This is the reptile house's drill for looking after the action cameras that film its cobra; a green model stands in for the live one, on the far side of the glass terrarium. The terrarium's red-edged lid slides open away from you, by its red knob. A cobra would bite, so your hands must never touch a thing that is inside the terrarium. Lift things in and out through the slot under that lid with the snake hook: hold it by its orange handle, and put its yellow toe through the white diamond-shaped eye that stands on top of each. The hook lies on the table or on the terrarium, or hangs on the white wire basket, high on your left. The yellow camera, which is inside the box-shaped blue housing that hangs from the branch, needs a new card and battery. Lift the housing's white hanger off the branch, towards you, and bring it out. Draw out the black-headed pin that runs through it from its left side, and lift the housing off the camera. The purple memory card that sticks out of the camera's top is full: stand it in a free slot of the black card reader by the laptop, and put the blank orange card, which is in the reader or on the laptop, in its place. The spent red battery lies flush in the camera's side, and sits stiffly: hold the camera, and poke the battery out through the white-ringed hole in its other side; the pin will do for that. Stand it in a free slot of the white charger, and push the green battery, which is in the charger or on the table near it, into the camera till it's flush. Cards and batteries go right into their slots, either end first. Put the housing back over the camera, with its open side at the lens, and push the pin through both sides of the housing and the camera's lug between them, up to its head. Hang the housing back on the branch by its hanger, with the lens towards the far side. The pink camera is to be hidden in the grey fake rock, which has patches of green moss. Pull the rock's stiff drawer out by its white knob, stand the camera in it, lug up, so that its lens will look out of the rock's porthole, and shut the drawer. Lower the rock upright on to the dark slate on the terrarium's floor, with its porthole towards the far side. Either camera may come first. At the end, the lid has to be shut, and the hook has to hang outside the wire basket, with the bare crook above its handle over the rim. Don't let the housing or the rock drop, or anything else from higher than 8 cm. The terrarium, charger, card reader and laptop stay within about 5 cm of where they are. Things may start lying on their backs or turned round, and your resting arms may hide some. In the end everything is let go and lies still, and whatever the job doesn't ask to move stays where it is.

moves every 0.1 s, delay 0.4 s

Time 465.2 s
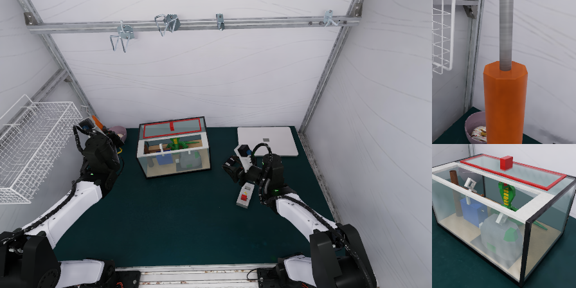C548 R507656372424518563564502577056 L390630393453499588587481546018

R521519478490513493500 L501506495
R518518482491511494500 L500506495
R515518485491510495500 L500506495
R513516487492508496500 L500506495
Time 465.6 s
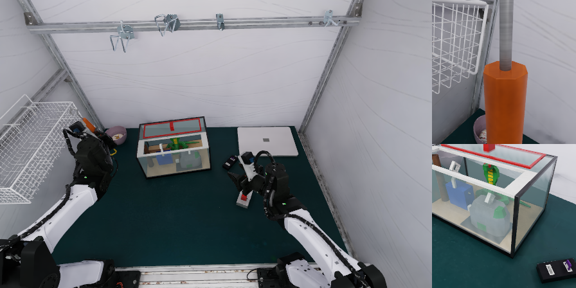C548 R512656363435526571574501567056 L385630391451499587585478547018

R511513488494507497500 L500506495
R511510489495507498500 L500506495
R509508489496506498500 L500505495
R509508490496506498500 L499503496
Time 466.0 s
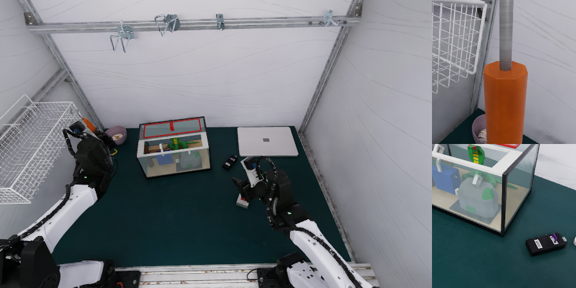C548 R516658359443533575580500560056 L385630391452499587585478547018

R508507492497505499500 L499501498
R506506495497503499500 L499502499
R505505497 L499503499
R503504497 L499502499
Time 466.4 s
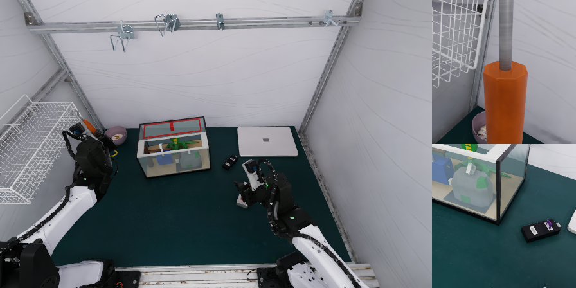C548 R518659356448538577583500556056 L385631390453499588586478546018

R502502498 L499502499
R502502498 L499502499
R502501499 L499502499
R502501499 L499502499
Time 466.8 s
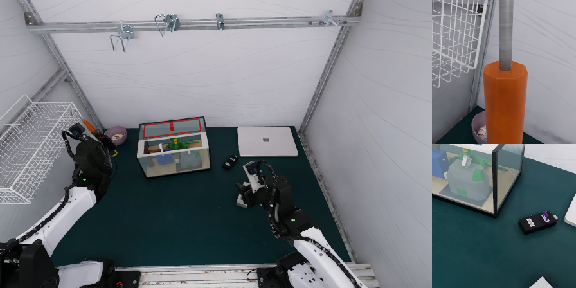C548 R519660354451540577584500554056 L385631389453499588586478546018

R502501499 L499502499
R502501499
R502501499
R502501499
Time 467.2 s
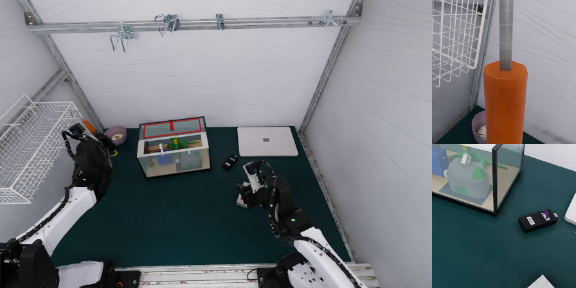C548 R519661354451541577584500554056 L385631389453500588586478546018

R502501499
R501501498
R500502499
R500503499
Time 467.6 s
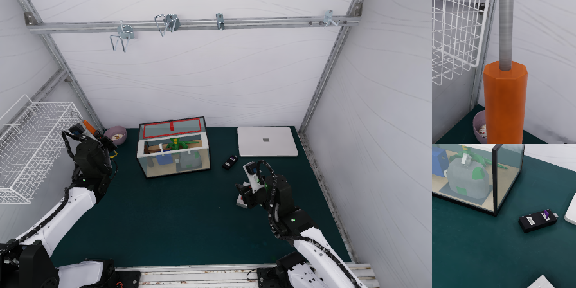C548 R519661354451540577584500554056 L385632389453500588586478546018

R501503499
R501503499 L490500501
R501503499 L481502501
R500503499 L475502502
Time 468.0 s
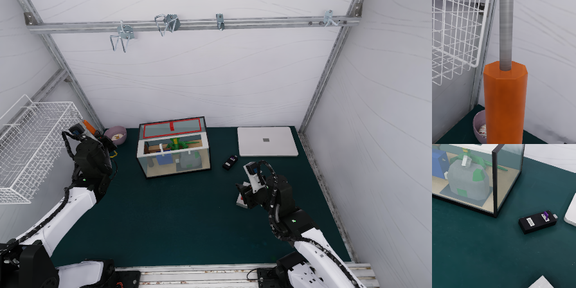C548 R519660354451540577584500554056 L385632389453500588586478546018

R500503500 L479503503500501501490
R500503500 L486502504
R501502500 L494501505
R500502500 L495501505
L495501506
